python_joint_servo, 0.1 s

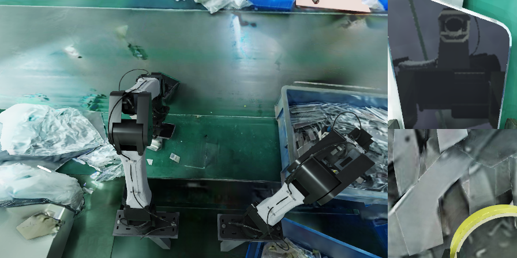R joints -53 101 57 -30 -14 -39, 245 -427 34, 35 -7 -93, -20 -98 0, 7. L joints -1 118 84 -60 -3 -79, 363 177 30, -8 5 -100, 98 -20 -9, 91. Camera -132 13 835, 52 2 -85, 4 -100 0
right.servo_j([-0.927, 1.756, 0.992, -0.526, -0.240, -0.689])
right.gripper.move(0.007)
left.servo_j([-0.011, 2.068, 1.463, -1.045, -0.051, -1.377])
left.gripper.move(0.091)

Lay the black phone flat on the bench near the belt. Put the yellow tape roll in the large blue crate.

right.servo_j([-0.926, 1.755, 0.994, -0.528, -0.238, -0.688])
right.gripper.move(0.000)
left.servo_j([-0.008, 2.063, 1.474, -1.056, -0.051, -1.375])
left.gripper.move(0.051)
